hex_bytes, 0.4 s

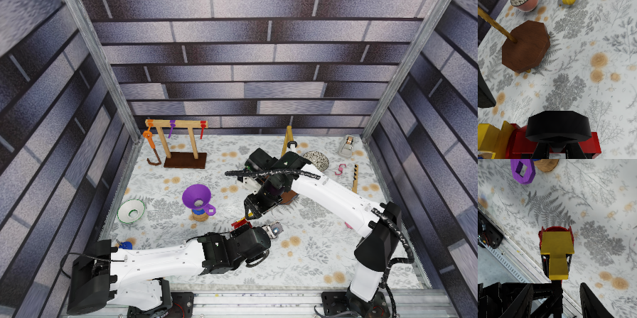R 45 698 343, -35 93 -9, 72 33 61, 48. L 60 744 294, 43 67 60, 48 39 -79, 16. Camera 893, 0 78 63, 100 0 0

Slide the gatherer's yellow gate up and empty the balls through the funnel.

7DB7DE60E7FB7C97ED7A87FF8018018007FF801FFF
